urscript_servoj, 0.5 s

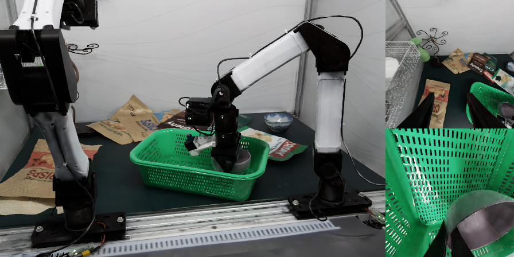R joints 64 95 59 -56 13 1, 150 -78 61, 19 -13 -97, 88 -42 23, 4. L joints -4 65 102 -68 0 0, 277 293 440, 85 -4 -52, -5 -100 0, 56. Camera -674 168 507, 92 -16 -36, -17 -98 0
servoj([1.1182, 1.6540, 1.0310, -0.9802, 0.2252, 0.0142]) # right
rq_move(243) # right
servoj([-0.0703, 1.1400, 1.7749, -1.1861, -0.0065, -0.0030]) # left
rq_move(92) # left

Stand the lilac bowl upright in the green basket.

servoj([1.1290, 1.6728, 1.0062, -0.9134, 0.2580, 0.0136]) # right
rq_move(255) # right
rq_move(93) # left
